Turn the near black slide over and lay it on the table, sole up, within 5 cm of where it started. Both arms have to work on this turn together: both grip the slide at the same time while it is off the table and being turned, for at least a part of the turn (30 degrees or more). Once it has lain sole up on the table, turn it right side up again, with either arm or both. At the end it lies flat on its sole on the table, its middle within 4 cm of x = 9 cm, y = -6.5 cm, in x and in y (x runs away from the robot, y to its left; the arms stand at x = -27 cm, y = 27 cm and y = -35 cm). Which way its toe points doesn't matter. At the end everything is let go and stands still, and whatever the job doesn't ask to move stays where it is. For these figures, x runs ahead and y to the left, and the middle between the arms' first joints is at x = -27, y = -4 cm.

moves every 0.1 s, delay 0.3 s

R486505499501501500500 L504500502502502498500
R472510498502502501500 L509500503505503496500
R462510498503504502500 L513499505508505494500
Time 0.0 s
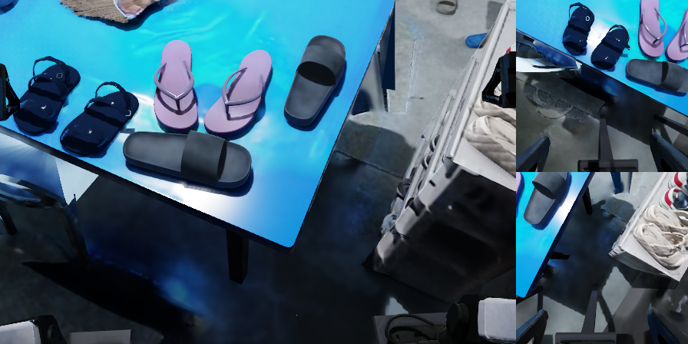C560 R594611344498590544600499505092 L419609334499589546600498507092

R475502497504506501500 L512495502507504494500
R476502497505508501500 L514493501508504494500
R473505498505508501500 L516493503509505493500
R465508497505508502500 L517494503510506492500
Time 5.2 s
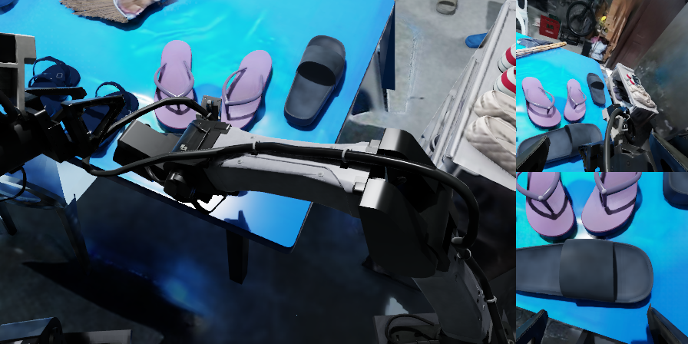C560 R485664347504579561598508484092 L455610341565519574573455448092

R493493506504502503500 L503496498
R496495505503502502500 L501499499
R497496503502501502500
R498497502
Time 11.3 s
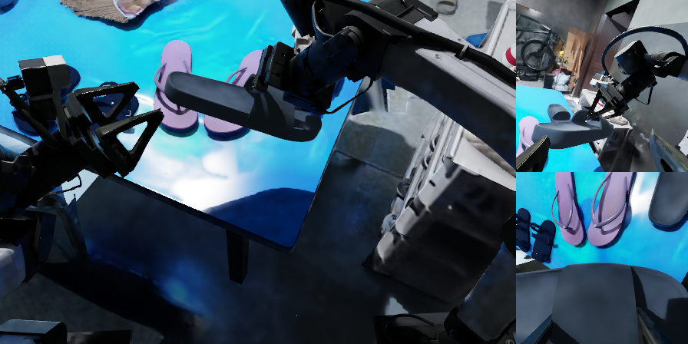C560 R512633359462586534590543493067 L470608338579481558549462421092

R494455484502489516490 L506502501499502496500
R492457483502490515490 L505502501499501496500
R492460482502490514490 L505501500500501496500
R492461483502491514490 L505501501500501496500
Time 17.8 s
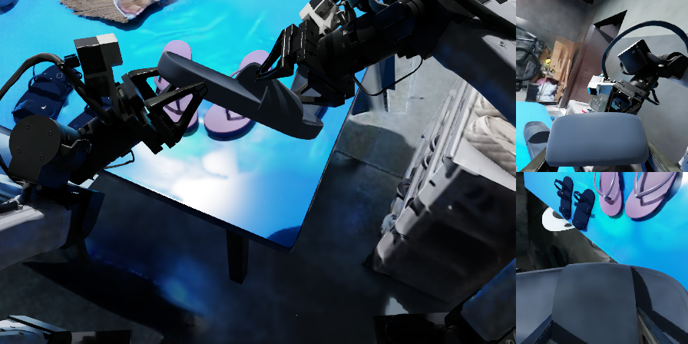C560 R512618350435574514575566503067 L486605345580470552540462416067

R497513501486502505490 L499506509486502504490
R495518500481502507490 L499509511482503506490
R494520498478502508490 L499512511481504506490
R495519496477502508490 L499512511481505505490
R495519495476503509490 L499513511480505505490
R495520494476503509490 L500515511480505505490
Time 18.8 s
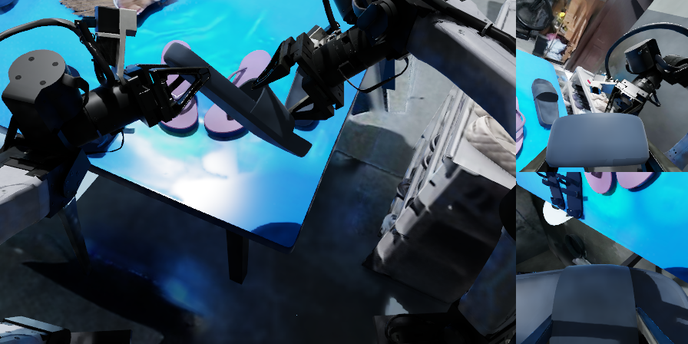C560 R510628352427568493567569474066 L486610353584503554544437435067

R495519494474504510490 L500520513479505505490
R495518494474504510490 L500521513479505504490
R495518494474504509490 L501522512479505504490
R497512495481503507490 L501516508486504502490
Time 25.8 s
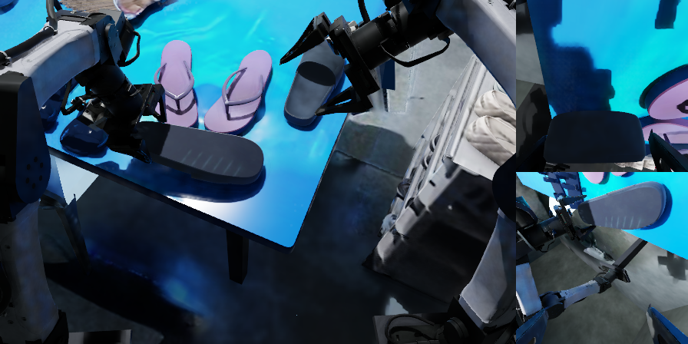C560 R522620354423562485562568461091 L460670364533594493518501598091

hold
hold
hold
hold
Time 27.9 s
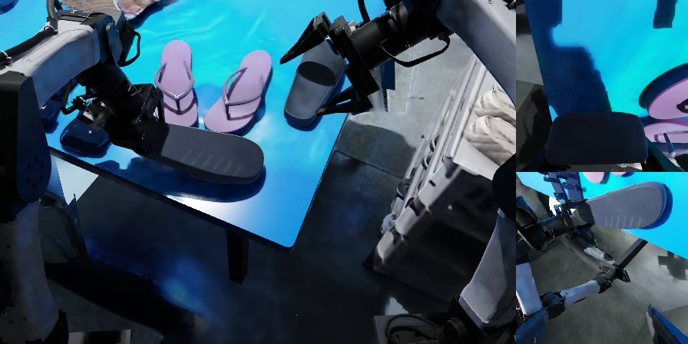C560 R521620353423561485562568461091 L460670364533594493519500598067

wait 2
L501483501505503495490
L502466503511506491490
L505457504517510489490
L508449505523512489490
L508450503526513490490
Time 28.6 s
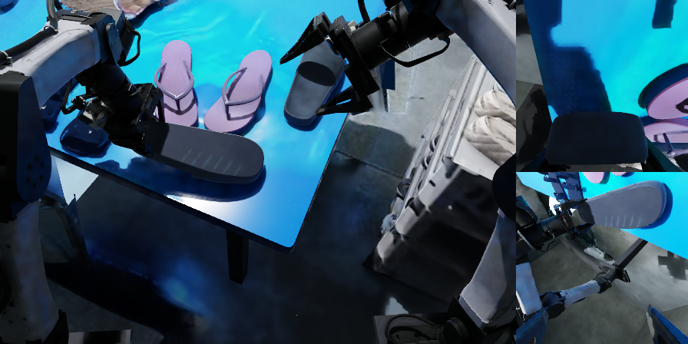C560 R521620353423561485562568461091 L460670364533594494519500598067

L507458498525514492490
L507466495523514494490
L508469494523515495490
L510469494523515495490
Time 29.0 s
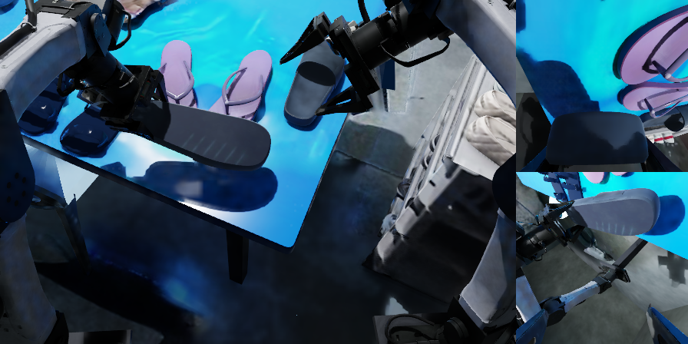C560 R521620353423561485562568461091 L462659367540591508527480594067

L510468493523515496490
L512468492524515496490
L514469491524515497490
L515470489524516497490
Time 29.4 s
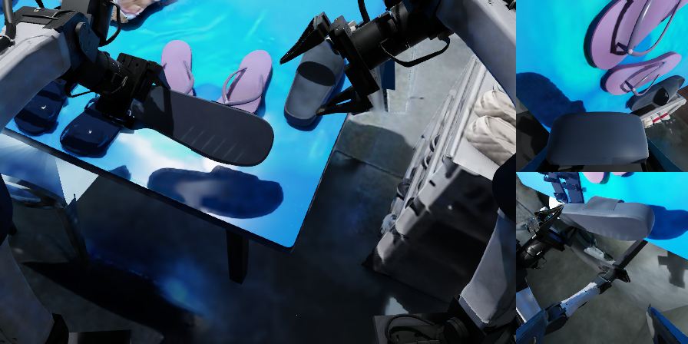C560 R521620353423561485562568461091 L464650369545585526538455581067

L515471488524516498490
L515471487524516498490
L515471486524515498490
L515472485525515498490
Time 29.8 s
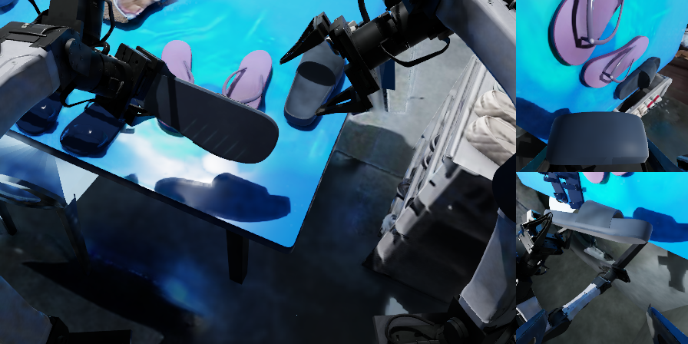C560 R521620353423561485562568461091 L467643370551576541546436561067

L515473484525515499490
L515474483524516499490
L515474483524516499490
L515474482525515499490
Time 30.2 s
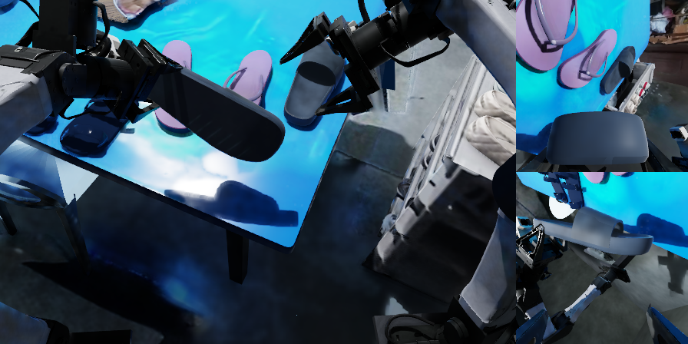C560 R521620353423561485562568461091 L471635369557563552552423537067

L515475480525515500490
L515476479525515500490
L515476479525515500490
L515478478524515500490
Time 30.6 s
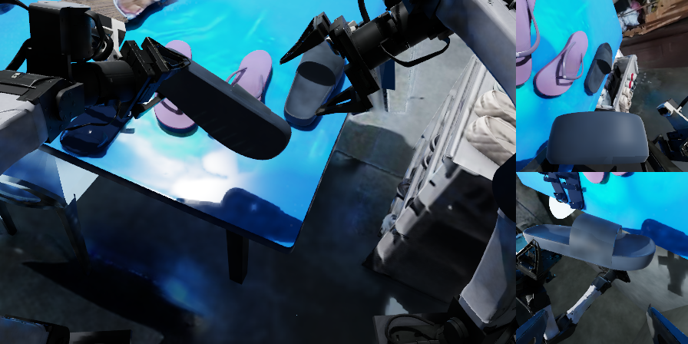C560 R521620353423561485562568461091 L475628367565549559554417509067

L515479477524516500490
L514479477525516500490
L514480476525516500490
L515481474525516500490
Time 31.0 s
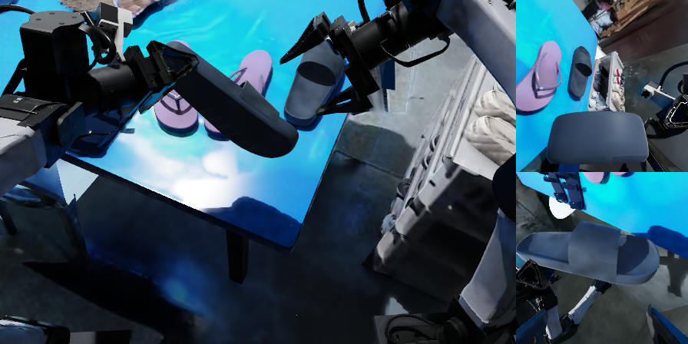C560 R521620353423561485562568461091 L479622364572533561553417481067

L515482473525516500490
L510487477517512500490
L505492482510507501490
L502494486506504501490
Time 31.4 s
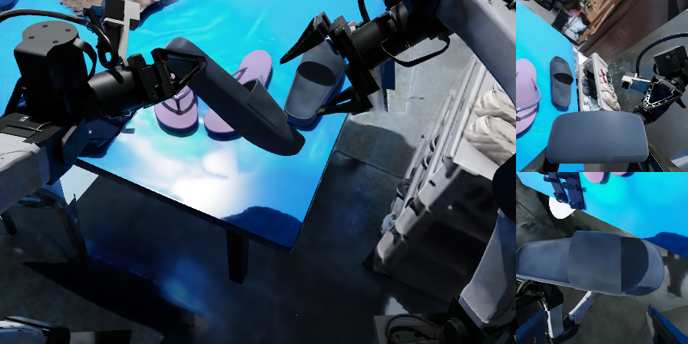C560 R521620353423561485562568461091 L484616361581517557548425454067

L501493488506503500490
L501493489505502500490
L500494489505502500490
L500495492504502500490
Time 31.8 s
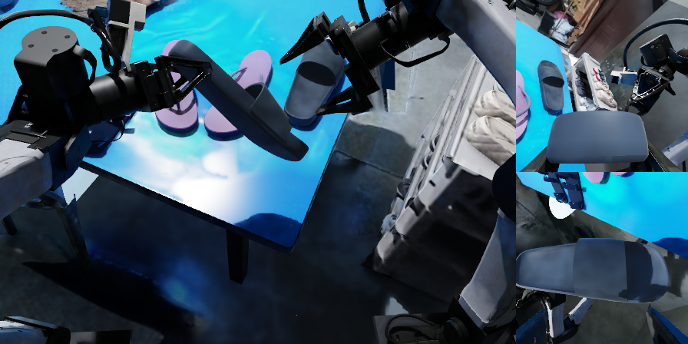C560 R521620353423561485562568461091 L486615358584513552545429445067

L500497495
hold
hold
hold
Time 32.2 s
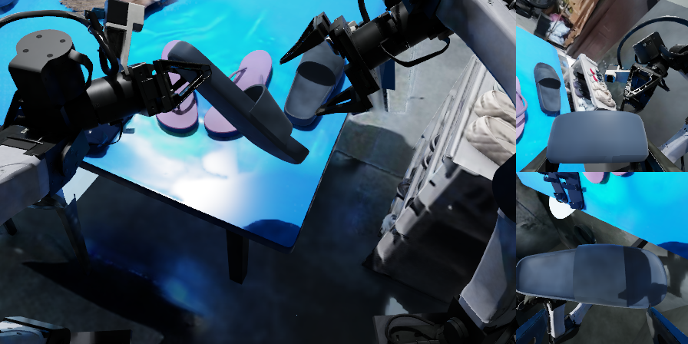C560 R521620353423561485562568461091 L486613356585510551543431442067

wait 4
R492508498
R484515497500500499500
R486513494
R486510491
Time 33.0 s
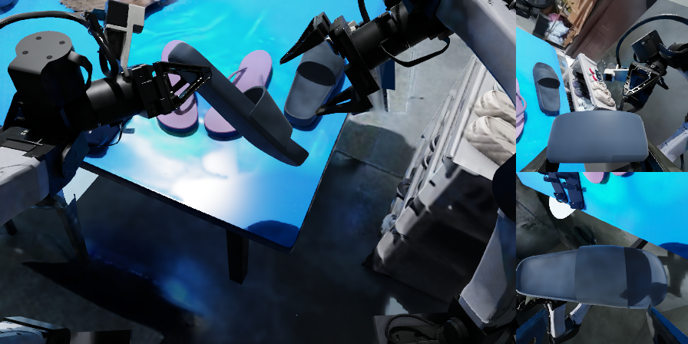C560 R521621354422561485562569462091 L486614355586510551543432441067

R487510494501501498500
R487509493501500497500
R491503492501500497500
R493501495502501498500
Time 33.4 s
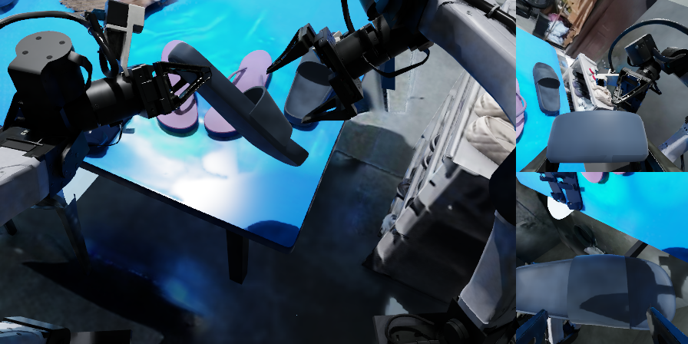C560 R516626354422561484562568461091 L486614355586510551543432441067

R494502496503501498500
R493502495502500498500
R493500495503500499500
R493500496503500499500
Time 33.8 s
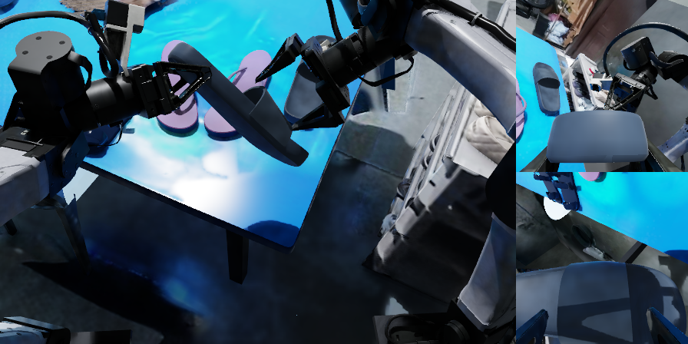C560 R513629353423562483563567461091 L486614355586510551543432441067

R494501495
R494499495503500499500
R497498496503500499500
R499496496503500499500
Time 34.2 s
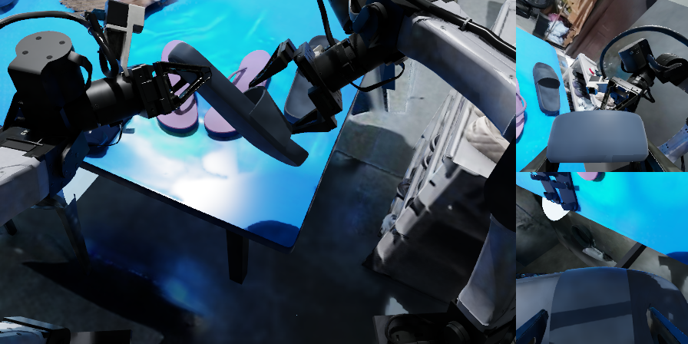C560 R511632352423562483563567460091 L486614355586510551543432441067

R500495497503500499500
R500495497503500499500
R500494497503500499500
R500494497503500499500
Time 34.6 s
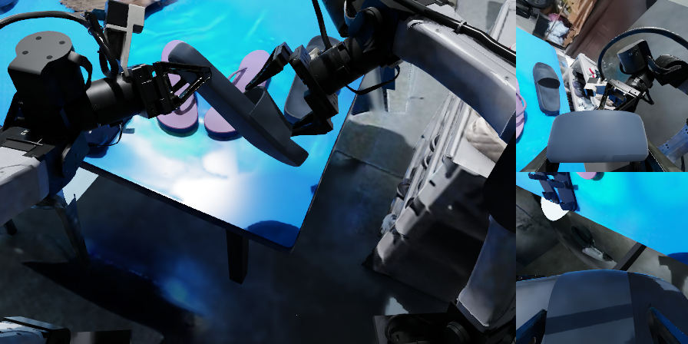C560 R510633352424562483563567460091 L486614355586510551543432441067

R500494497503500499500
R500494498
R500496499
hold
hold
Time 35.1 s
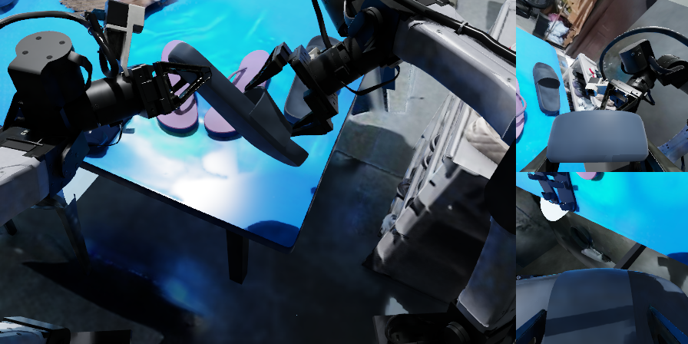C560 R510632351424563484564566461091 L486614355586510551543432441067

hold
R500500500500500501460
R500500500500500501460
R500500499500500500460
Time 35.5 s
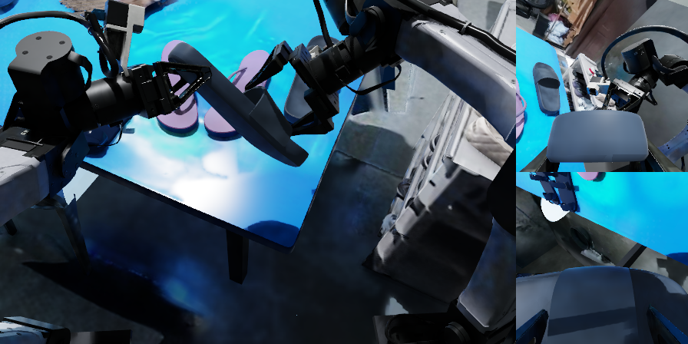C560 R510632351424564485564567462091 L486614355586510551543432441067

R500500499500500500460
R500500500500500500460
R500500500500500500460
hold
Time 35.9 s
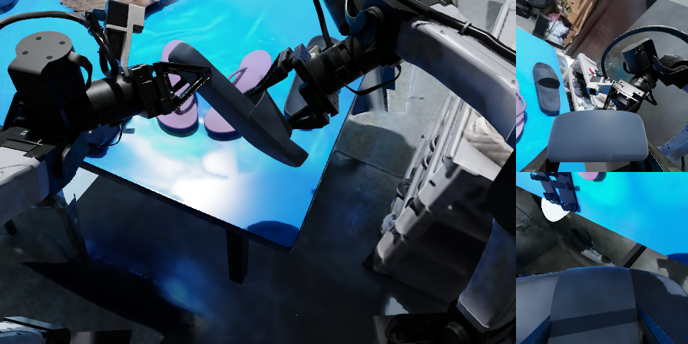C560 R510632351424563485564567462067 L486614355586510551543432441067

hold
L500500501500499500525
L500500501500500500525
L500500501500499500521
R499497499 L500503501
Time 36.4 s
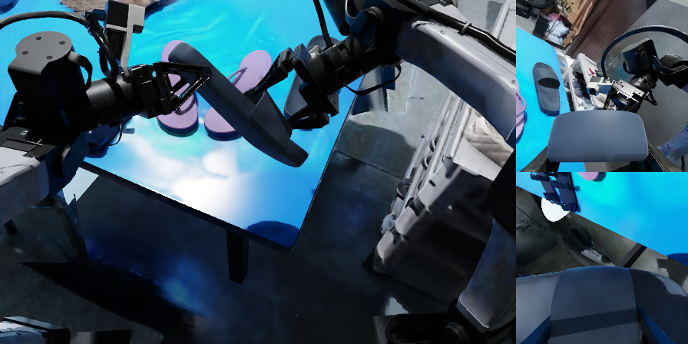C560 R510632351424563485564567462067 L486614355586510551543432441067

R498497499 L500503501
R498497499 L500503501
R498497499 L490502494
R499497499 L479501488
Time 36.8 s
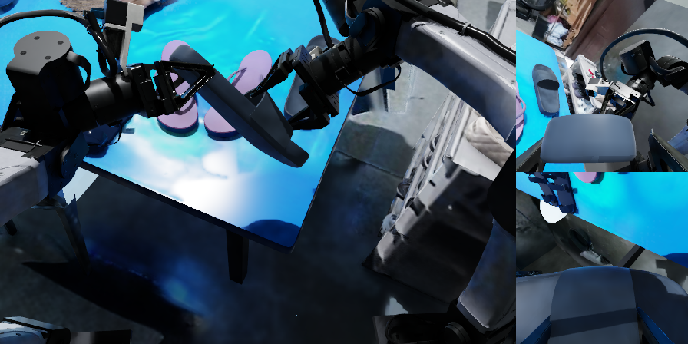C560 R510633351425565485564566462067 L486613355586509551543433440091

R502500504506498498490 L473500483
R506503509513496495490 L473500482
R509507513519495491490 L478502482499504501500
R511508516523494489490 L481504483499504501500
R512509517526493488490 L485503484499504501500
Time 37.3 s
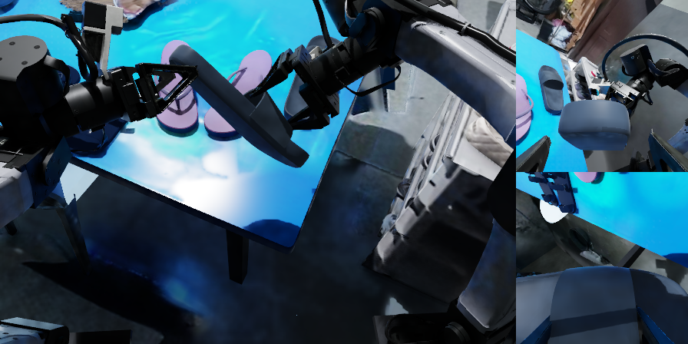C560 R510633351425565485565566462067 L480612353584509554545432441091

R512508517527493487490 L487503485499504500500
R513510515527493486490 L488503487500504500500
R513514513526493485490 L489505488499504500500
R514516513525494485490 L491506489499504501500
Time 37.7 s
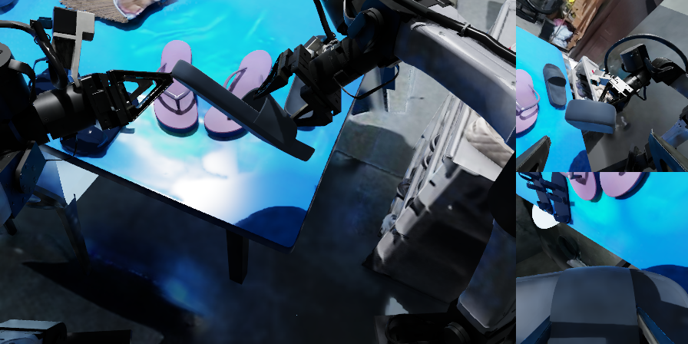C560 R512636355432573495572566478067 L472610349584509554545432442091

R514517513525494484490 L493505490499503501500
R514518512525494484490 L494504491
R514518511525494484490 L495504492
R514520510524495483490 L496505494
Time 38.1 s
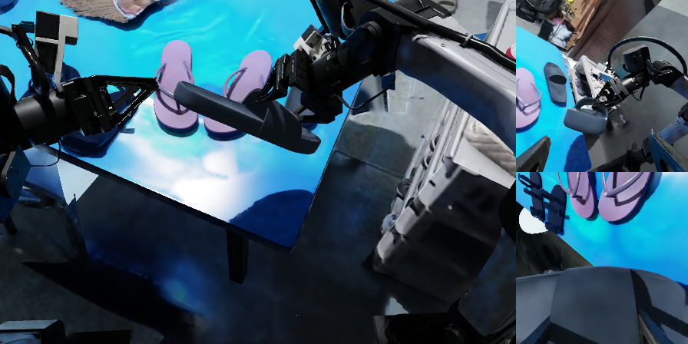C560 R514639358440580509580560499067 L468610346584509553544432442091

R514521510524496483490 L496506495
R514524509525496483490 L497506496
R515526509524496483490 L497506496
R515533508524496482490 L498505496
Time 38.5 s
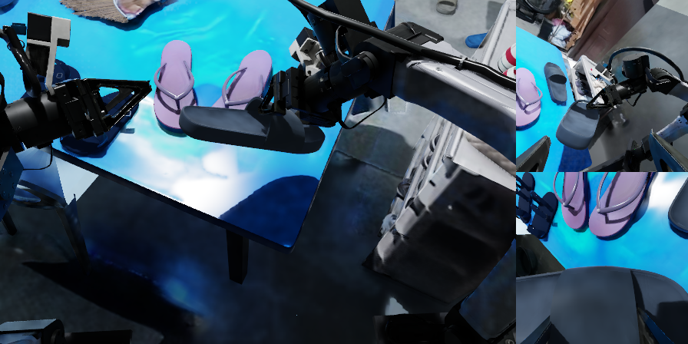C560 R515645359448582524585549518067 L467609345585509553544432441091

R514538508524497482490 L498505496
R514528506517499485490 L499505496
R515526505512501487490 L499505497
R512521509511501491490 L499506497
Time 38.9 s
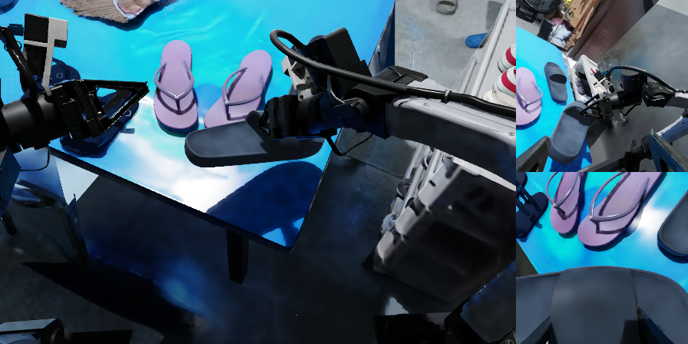C560 R516655360454579540588534534067 L466610344585509552544432441091

R510523507509501492490 L499506498
R510525505506501491490 L499505498
R509525505505502491490 L500503499
R509525505504502492490 L500502499
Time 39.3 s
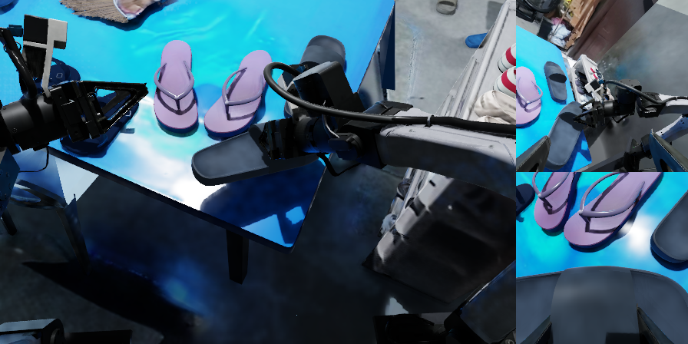C560 R517663360458577548589523540067 L466610344585509552544432441091

R510525504503502492490
R510523505502502492490
R508522505501502493490
R508521505501503493490
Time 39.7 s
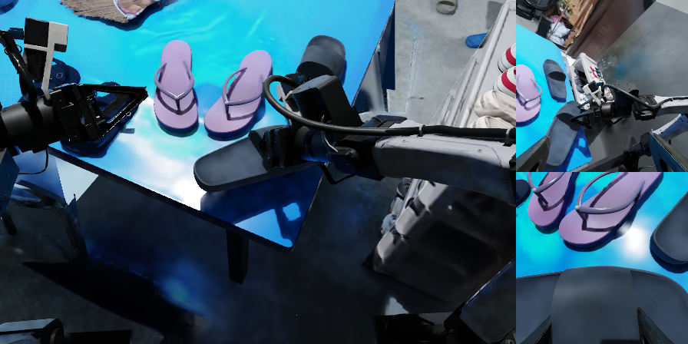C560 R517666360459575551589520542067 L466611343585510551543432441091

R508522504501503494490
R508519504501503494490
R509516504501503494490
R508514505501503494490
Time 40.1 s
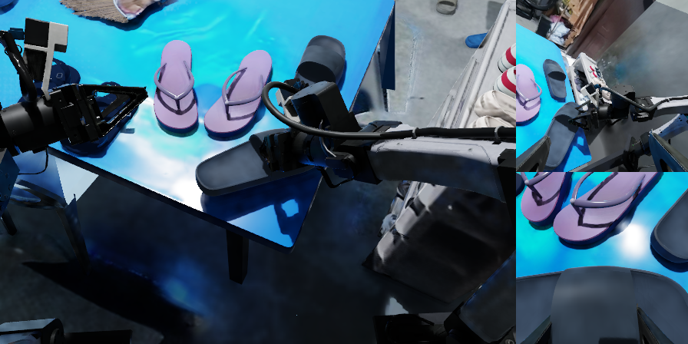C560 R517670360460576552589518542067 L466611343586510551543432441091

R508513505501503494490
R508512505501502494490
R508512505501502494490
R506510504501502495490
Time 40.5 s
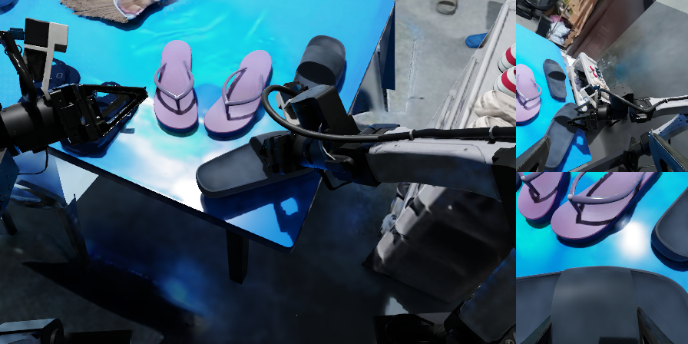C560 R518671360460576552589518542067 L466611343586510551543432441091

R505505503501502497490
R503502502
hold
hold
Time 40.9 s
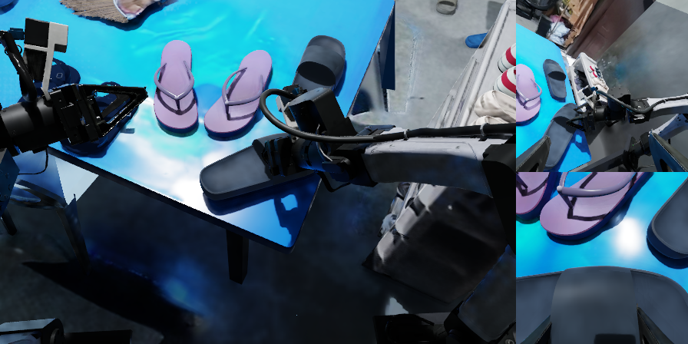C560 R519674361464577552590514541067 L466611343586510551543432441091

hold
R500501499500500500526
R500500500500500500526
R500500500500500500521
